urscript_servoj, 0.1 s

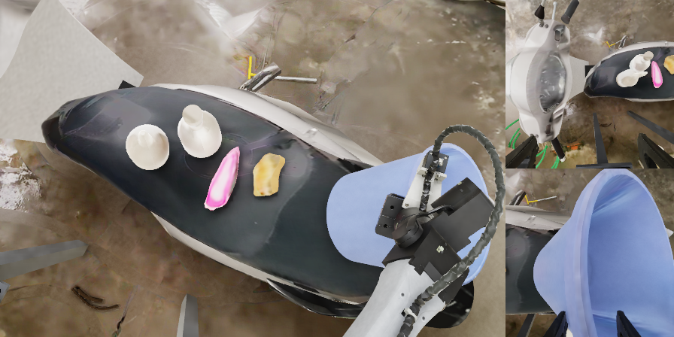R joints -21 117 98 -45 4 -32, 456 -422 1119, 37 -22 -90, 11 -96 27, 46. L joints 12 77 99 -84 6 12, 275 271 1321, 48 -1 -87, -3 -100 -1, 93. Camera 280 -104 1853, 16 -6 -99, 44 -89 13
servoj([-0.3745, 2.0473, 1.7060, -0.7932, 0.0655, -0.5533]) # right
rq_move(130) # right
servoj([0.2133, 1.3384, 1.7270, -1.4653, 0.1100, 0.2158]) # left
rq_move(0) # left

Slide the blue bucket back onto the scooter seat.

servoj([-0.3767, 2.0442, 1.6993, -0.7948, 0.0714, -0.5519]) # right
rq_move(131) # right
